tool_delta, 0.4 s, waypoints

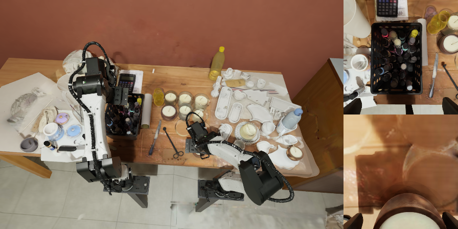R 144 937 377, 0 96 29, 100 2 -7, 93. L -231 655 482, 3 88 47, 100 0 -6, 94. Camera 968, 1 85 52, 100 -1 0

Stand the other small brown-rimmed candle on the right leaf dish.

R489510502495496498501 L500500500500500500501
